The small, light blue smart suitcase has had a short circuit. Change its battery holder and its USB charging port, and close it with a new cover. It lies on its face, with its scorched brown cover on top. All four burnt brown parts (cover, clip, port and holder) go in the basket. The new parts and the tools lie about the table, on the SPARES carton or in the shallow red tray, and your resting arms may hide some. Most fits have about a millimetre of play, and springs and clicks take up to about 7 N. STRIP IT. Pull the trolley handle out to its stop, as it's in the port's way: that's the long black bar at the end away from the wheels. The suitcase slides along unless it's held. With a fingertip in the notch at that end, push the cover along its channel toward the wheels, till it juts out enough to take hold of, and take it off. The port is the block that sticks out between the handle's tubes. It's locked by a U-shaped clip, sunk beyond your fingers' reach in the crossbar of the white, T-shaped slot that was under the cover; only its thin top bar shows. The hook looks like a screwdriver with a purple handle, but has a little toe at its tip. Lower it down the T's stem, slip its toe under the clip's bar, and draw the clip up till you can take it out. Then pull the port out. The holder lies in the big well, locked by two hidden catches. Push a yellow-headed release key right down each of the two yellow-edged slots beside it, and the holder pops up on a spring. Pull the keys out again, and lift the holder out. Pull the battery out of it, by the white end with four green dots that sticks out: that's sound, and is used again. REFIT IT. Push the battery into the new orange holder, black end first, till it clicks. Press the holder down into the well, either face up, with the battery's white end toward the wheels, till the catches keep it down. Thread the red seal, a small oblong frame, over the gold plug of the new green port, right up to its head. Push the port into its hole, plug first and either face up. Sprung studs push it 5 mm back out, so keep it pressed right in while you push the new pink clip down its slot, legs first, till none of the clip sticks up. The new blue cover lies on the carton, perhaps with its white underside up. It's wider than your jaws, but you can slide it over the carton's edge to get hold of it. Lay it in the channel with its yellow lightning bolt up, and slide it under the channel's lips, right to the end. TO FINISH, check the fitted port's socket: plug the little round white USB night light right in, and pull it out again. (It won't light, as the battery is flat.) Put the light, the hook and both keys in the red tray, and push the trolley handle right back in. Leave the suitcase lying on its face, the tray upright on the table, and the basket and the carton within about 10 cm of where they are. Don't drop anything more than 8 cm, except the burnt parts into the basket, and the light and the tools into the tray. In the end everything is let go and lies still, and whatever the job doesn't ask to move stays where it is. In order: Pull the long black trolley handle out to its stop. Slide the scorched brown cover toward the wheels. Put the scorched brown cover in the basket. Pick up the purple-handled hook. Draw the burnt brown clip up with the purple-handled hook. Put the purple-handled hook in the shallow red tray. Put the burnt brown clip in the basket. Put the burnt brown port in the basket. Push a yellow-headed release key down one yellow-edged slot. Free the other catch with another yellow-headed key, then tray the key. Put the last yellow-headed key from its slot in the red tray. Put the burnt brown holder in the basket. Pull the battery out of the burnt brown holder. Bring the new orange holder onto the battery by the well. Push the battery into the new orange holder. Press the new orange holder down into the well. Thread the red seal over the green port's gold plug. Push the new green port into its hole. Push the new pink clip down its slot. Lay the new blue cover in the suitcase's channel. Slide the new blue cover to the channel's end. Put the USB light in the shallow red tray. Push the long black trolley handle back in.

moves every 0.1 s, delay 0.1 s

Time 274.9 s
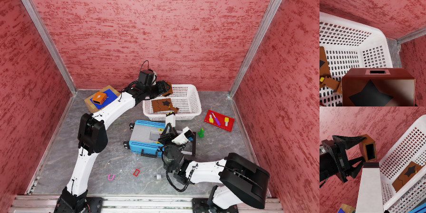C550 R515664363505499600562578498020 L510663424562546564569429485057

L502515518508492498490
L502519511506492499490
L503520508505492500490
L504525504500491503490
L506529502495491507490
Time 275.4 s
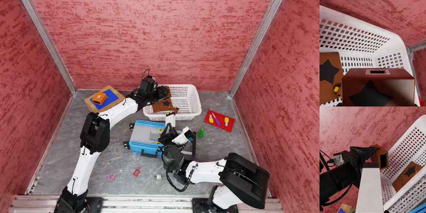C550 R515664363505499600562578498020 L508677427555549568573432490057

L507525498493492508490
L506520497493494508490
L503507498496495505490
L500497501499496503490
L500492503501496501526
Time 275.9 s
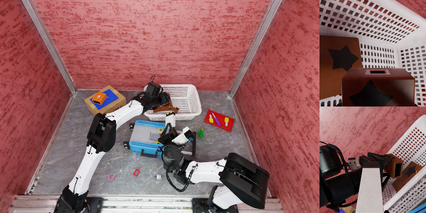C550 R515664363505499600562578498020 L509688426546560565579439500057

L502490503502497500526
L503490503502497499518
L503493502502498500500
L503496501
L502500500
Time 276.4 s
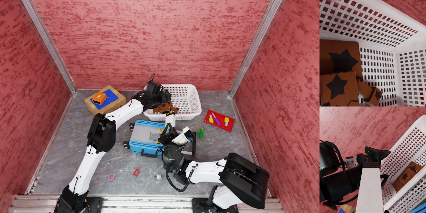C550 R515664363505499600562578498020 L509685427545559567579439500081

L502502499
L500503499
L492492496
L484481491500501502500
L470478490499502504500
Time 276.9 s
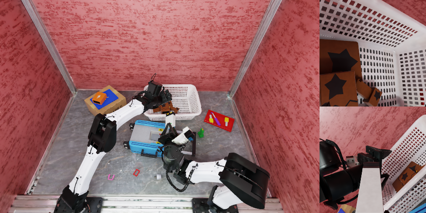C550 R515664363505499600562578498020 L509687426544560566580440502081

L460470489500504506500
L457461494502505505500
L452462497503506506500
L452470495502507507500
L458479490501508507500
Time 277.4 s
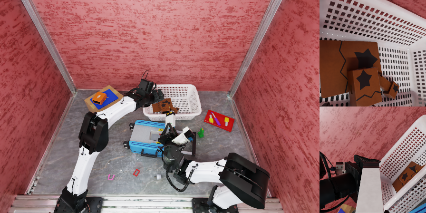C550 R515664363505499600562578498020 L494682425540565564585447501081

L459482489500508508500
L458480489500509508500
L456477490501509508500
L453477490501509508500
L452478489500509509500
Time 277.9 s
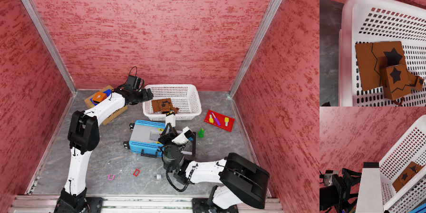C550 R515664363505499600562578498020 L477680424535571561590457498081

L454479488500509509500
L454481487500510509500
L454481487500510509500
L455481486500510509500
L455482486500510509500
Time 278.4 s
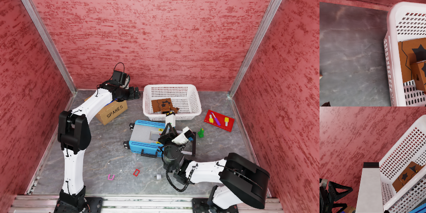C550 R515664363505499600562578498020 L458678424529577557595469493081

L455481486500510509500
L456479487500510508500
L456477488501510508500
L456473489501510508500
L457472490502510508500
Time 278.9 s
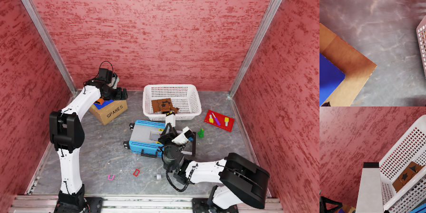C550 R515664363505498600562578498020 L440679422523583551597480488081

L457473489502510508500
L457477489501510508500
L458480488500510508500
L462480489500510507500
L468486490500509506500
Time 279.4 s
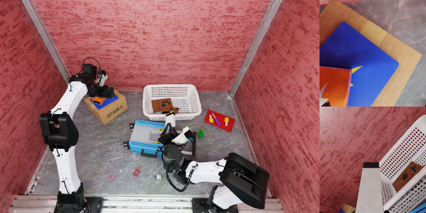C550 R515664363505498600562578498020 L421672421517584551598492481081

L475492490498508505500
L480497490498507504500
L485498492498506503500
L487500493498505502500
L489499495498505501500
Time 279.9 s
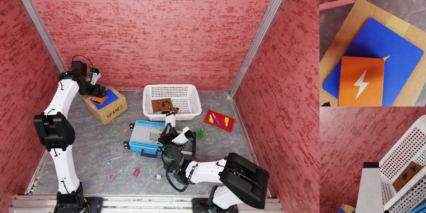C550 R515664363505498600562578498020 L413670420514586549597498476081

L489498496499504501500
L489499496499504501500
L490499495499503501500
L490498496499503501500
L492498496
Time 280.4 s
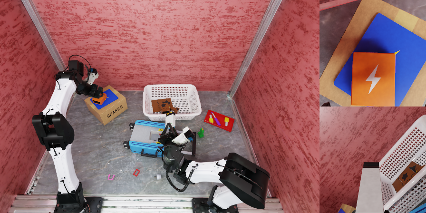C550 R515664363505498600562578498020 L409670419512587548596501473081

L494499496
L495500496
L497500496
L497500497
L497500497
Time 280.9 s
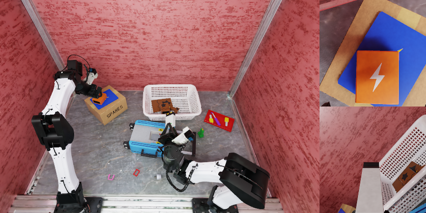C550 R515664363505498600562578498020 L408670419512587548596502472081

L497500497
L498500497
L500499498
L502499498
L503499499
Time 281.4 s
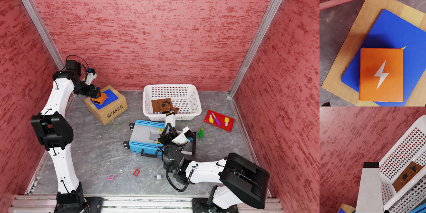C550 R515664363505498600562578498020 L407670419512587547596501472081

L502499499
hold
hold
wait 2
L502511505
L504520509
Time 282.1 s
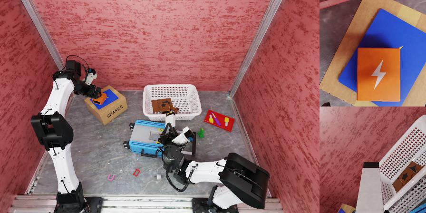C550 R515664363505498600562578498020 L408671418514587547596501472081

L505523511
L505522514501501500500
L504520516
L505521515
L506519513
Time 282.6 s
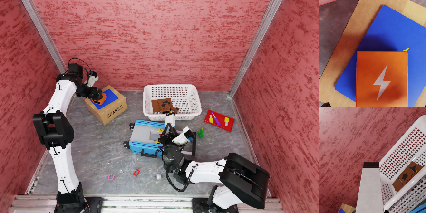C550 R515664363505498600562578498020 L407677421514587547596500471081

L506517511
L506513509
L505514509
L505514509
L505516509
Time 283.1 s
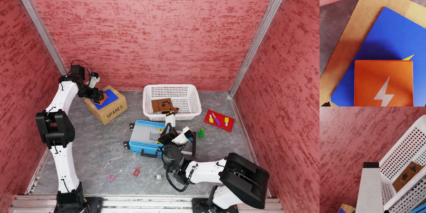C550 R515664363505498600562578498020 L408680423514587547596501471081

L505515508
L505512506
L505509505
L504509504
L504508504
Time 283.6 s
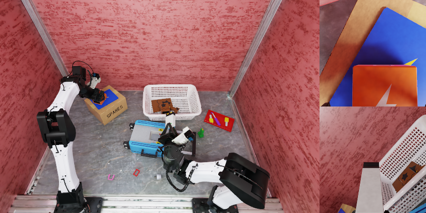C550 R515664363505498600562578498020 L408682424514587547596501471081

L504508504
L503507503
L502506502
L500503501
hold
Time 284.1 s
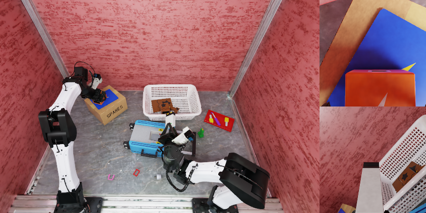C550 R515664363505498600562578498020 L410684425514587547596500471081

hold
hold
L499500500500500500464
L499500500500500500464
L500500500500500500481
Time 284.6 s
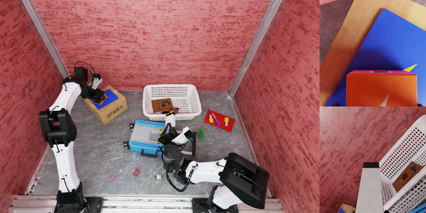C550 R515664363505498600562578498020 L410684425514587547596500471056

L499500500500500500490
L499500500500500500490
L499500500500500500490
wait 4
R500499500499495501490 L504489498500499500490
R500499500499490502490 L508478496501498499490
R500498499498485503490 L519474489501493497490
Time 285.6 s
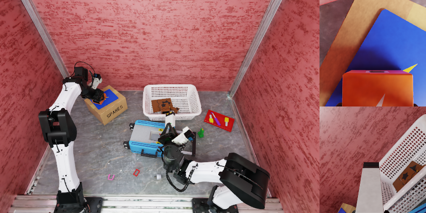C550 R514663363502498600562579500020 L410684425514587546596500472057

R501500498498483503490 L531471484502490494490
R499503497497482502490 L539468479503487493490
R495506497496481502490 L542464477505485492490
R494507496496480501490 L540462481507483492490
R494507496496480502490 L537461484509482491490
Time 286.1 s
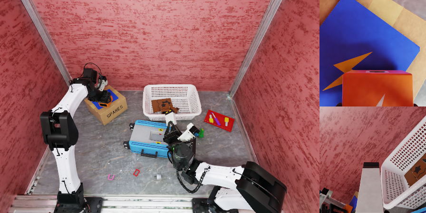C550 R516660363484498599557581511020 L425682416514589544598493483057

R494508495496484501490 L525463491509485493490
R493508495496484502490 L525464491509484493490
R493507495496483502490 L527465489509483492490
R497506495497482503490 L532467484509482492490
R496504494497485502490 L526467488509485493490
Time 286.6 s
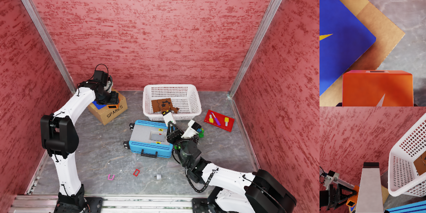C550 R516661364468500595553583518020 L438679410512587547599486500057

R494504493497484503490 L527465489510484492490
R493503492497483503490 L527465489510483492490
R496503493497482503490 L530467485509481491490
R496503493497485503490 L523468489508484493490
R494503491497485503490 L526468488508484492490
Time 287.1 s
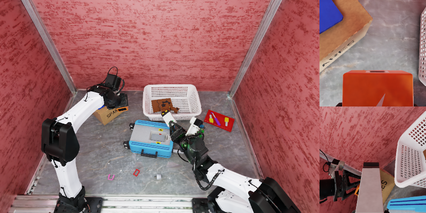C550 R516660364453501588548584524020 L453675403511585552597479513057

R493503491497484503490 L525468486508482492490
R495501492498484504490 L528467483508480491490
R497500493498487503490 L521467486508484492490
R495500491498488503490 L522467484508484492490
R494499491499489503490 L522466484508482492490
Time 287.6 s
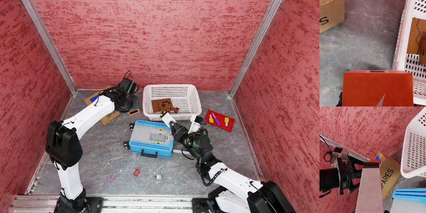C550 R515661363441502581542586529020 L466673397509583555592472527057

R496498493499490503490 L525465482508480491490
R497498494499492503490 L520465486507483492490
R498498495499494503490 L522467486507483492490
R497498495500496503490 L521472486506482492490
R498498496500497502490 L524477484505480493490
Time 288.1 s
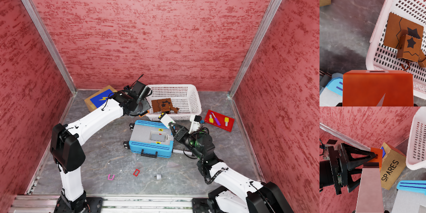C550 R514661362435502576539587531020 L478666391508579560583462540057

R500498498 L519485486503483495490
R500498498 L517488487502484496490
R500498499 L510488489502485497490
R500498499 L508486491503485497490
R501498499 L505486492503487498490
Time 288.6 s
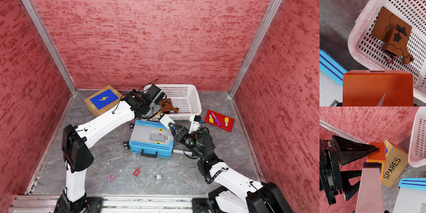C550 R514661361434502575537588531020 L490664386504579562573455552057

L503487492503490499490
L502488494503491499490
L499489495503492500490
L499489496503493500490
L500489496503494500490
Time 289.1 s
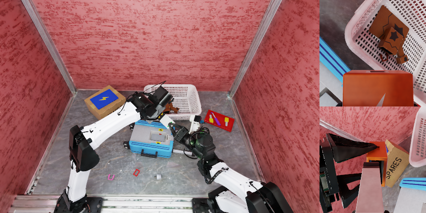C550 R514661361433502575537588531020 L494663383502578562567453557057

L500489496503494500490
L501488496503494500490
L498489497502495501490
L496489498502496501490
L493491499502496502490
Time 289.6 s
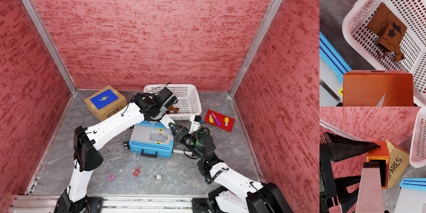C550 R514661361433501575537588531020 L497662382502578562564451559057

L492491499503497502490
L492491500503497502490
L493491500503498502490
L494491499502498502490
L496492499
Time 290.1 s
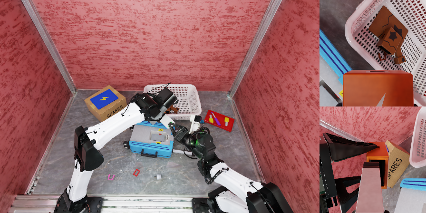C550 R514661361433501575537588531020 L495662382499578563564452560057

L498493499
L499497500
hold
hold
hold
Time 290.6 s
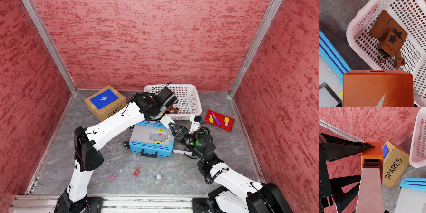C550 R514661361433501575537588531020 L495660382498577564564452560057

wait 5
L500499502
L499499505
L499500505
L500503503
L500506501
